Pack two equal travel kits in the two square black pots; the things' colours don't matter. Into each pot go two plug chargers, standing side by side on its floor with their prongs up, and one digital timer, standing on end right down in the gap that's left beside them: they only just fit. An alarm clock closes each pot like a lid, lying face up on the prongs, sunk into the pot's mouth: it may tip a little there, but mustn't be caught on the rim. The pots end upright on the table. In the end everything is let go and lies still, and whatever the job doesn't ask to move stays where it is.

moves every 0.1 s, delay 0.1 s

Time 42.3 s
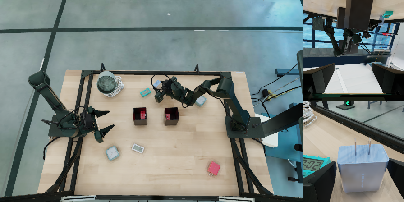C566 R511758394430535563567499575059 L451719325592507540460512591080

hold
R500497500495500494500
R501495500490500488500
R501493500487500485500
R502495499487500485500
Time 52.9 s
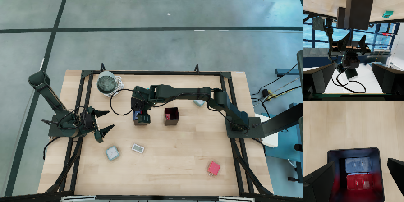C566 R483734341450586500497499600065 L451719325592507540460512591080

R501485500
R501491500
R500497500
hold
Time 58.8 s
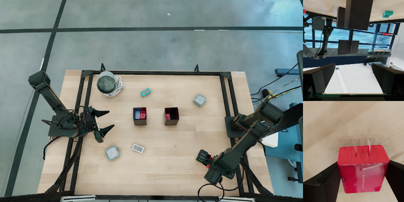C566 R582756274502600501413501550048 L451719325592507540460512591080

R498498502495499502490
R498499501497499502490
R499499501497499502490
R498498501496499502490
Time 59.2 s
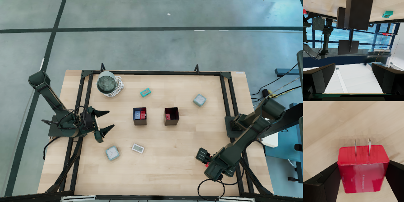C566 R581756275499600495413502549048 L451719325592507540460512591080

R498498502495499502490
R497498502495500502490
R498499502496500502490
R498499503496499502490
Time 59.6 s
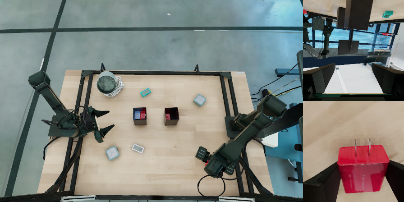C566 R580755276497599489412502548048 L451719325592507540460512591080

R498498502495499502490
R498498502495499502490
R499499501
hold
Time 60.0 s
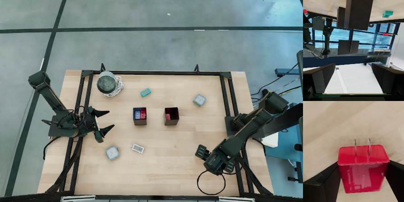C566 R579755277495599484412503547048 L451719325592507540460512591080

hold
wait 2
R496498504493499504490
R493496507486498507490
R493497510483497508490
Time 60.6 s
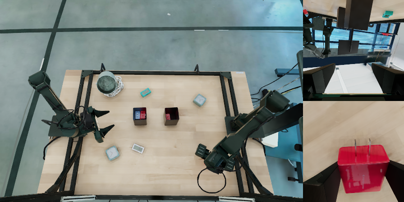C566 R579755278492597478411503546048 L451719325592507540460512591080

R493497510483497508490
R493498510484498508490
R493497509483498508490
R493497510483497508490
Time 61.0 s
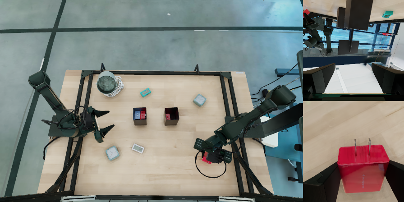C566 R576754281482588455410504543048 L451719325592507540460512591080

R493498510483497508490
R493499510484497508490
R493499510484498508490
R493499510483497508490
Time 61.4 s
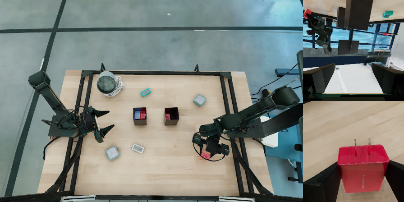C566 R573754285475572436408503539048 L451719325592507540460512591080

R493499510483497508490
R493500511483497508490
R493503511483497508490
R493505511483498508490
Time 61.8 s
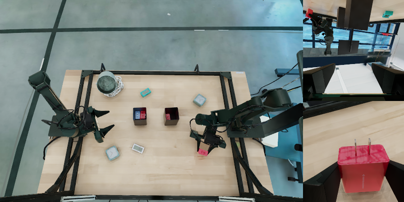C566 R570754289471552420406502535048 L451719325592507540460512591080

R493505510484498508490
R496503506490498505490
R498503502496499501490
R500505500
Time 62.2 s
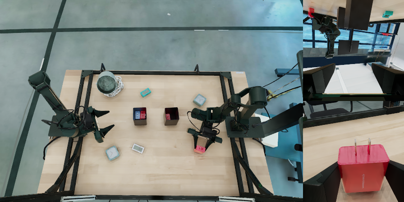C566 R567756292469534411405499533048 L451719325592507540460512591080

R499503500500501499514
R500501500500500500513
R500501500500500500512
hold
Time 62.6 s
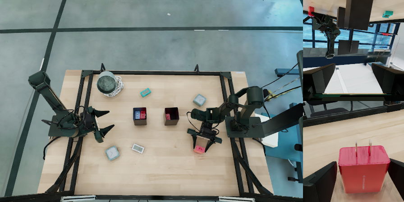C566 R567757292469534411406500533058 L451719325592507540460512591080

hold
hold
hold
R500499500508500498500
R500497500515500495500
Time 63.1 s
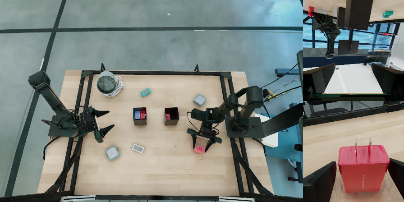C566 R567757292469535412406499533059 L451719325592507540460512591080

R501497500518501493500
R501497500518501494500
R499496500518500495500
R500496500518500494500
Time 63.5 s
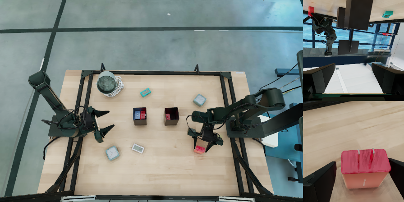C566 R568756292473558423406500533059 L451719325592507540460512591080

R500496500518500494500
R499496501519501495500
R500496500519500495500
R500495500518500495500
